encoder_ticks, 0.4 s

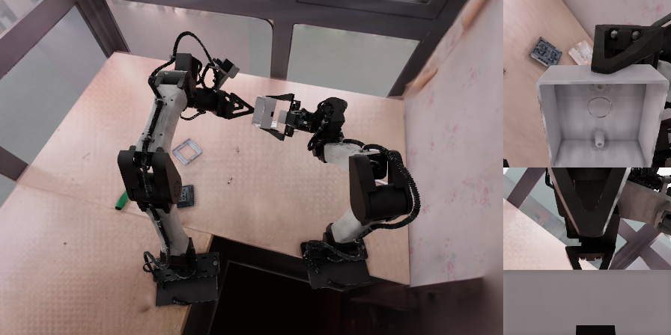R joints 3 90 43 56 -67 -32, 359 -57 270, 33 94 7, 69 -29 66, 86. L joints -11 109 107 -66 65 23, 372 6 286, -1 -92 -39, -74 -25 63, 94. Camera -142 23 865, 48 -3 -88, -10 -99 -2
2082,3068,2540,2689,1281,1680,86,1927,3290,3268,1295,2790,2313,94

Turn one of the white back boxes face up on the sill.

2081,3067,2540,2694,1278,1680,45,1926,3290,3266,1287,2812,2318,94
